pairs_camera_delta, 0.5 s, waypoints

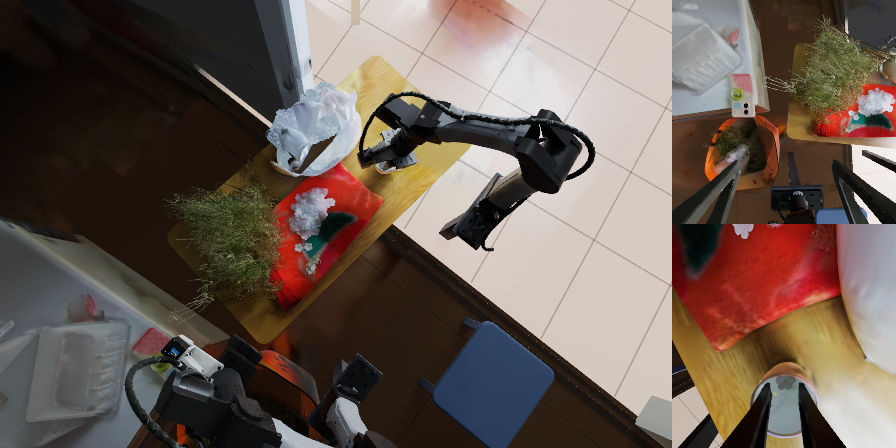R 128 -163 1080, -33 30 89, -38 -91 16, 29. L -217 253 758, -35 -14 92, 64 -75 13, 93. Camera 1089, 0 -16 -99

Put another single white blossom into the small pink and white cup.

R: position x=-7 y=-3 z=-33 rotation rx=+0.1 ry=-0.1 rz=+0.5 grip=-3 | L: position x=+0 y=+0 z=+0
